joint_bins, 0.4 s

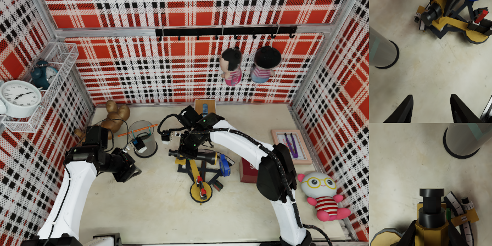R joints 43 124 112 -57 -16 -36, 344 69 142, 7 44 -90, 99 -16 0, 36. L joints 3 69 61 -62 29 53, 257 235 197, 31 -47 -83, -82 -57 1, 46. Camera -124 52 898, 64 0 -77, -1 -100 -1

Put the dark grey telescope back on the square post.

127 124 118 134 128 127 0 128 128 129 128 128 128 126
